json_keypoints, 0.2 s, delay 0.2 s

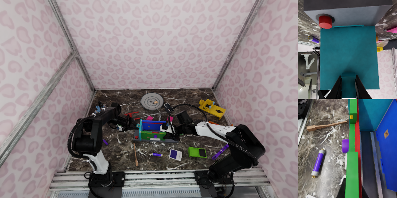R 226 -42 77, -2 75 -66, 100 -2 -5, 10. L 280 137 114, -7 -86 -51, 100 -8 0, 22. Camera -140 64 874, 66 -1 -75, -2 -100 0
{"right": {"points": [228.2, -131.6, 156.9, 211.3, -41.4, 78.0, 241.4, -42.1, 76.6]}, "left": {"points": [287.6, 240.1, 175.7, 300.6, 135.8, 114.1, 259.0, 139.0, 114.0]}}

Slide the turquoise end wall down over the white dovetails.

{"right": {"points": [228.4, -131.1, 158.3, 205.0, -40.2, 80.2, 249.4, -41.1, 78.5]}, "left": {"points": [287.5, 239.7, 174.3, 307.3, 134.4, 113.6, 251.9, 138.7, 113.5]}}
